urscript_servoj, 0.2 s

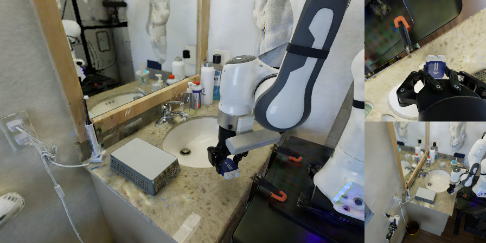R joints 30 4 -6 -168 1 171 53, 297 133 64, 0 -1 -100, 50 87 -1, 60. Camera 116 584 516, 54 -67 -51, -78 -63 -1
servoj([0.5277, 0.0652, -0.1008, -2.9294, 0.0117, 2.9776, 0.9285])
rq_move(79)

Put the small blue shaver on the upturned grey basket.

servoj([0.5059, -0.0266, -0.1198, -2.8334, -0.0129, 2.7894, 0.8068])
rq_move(195)
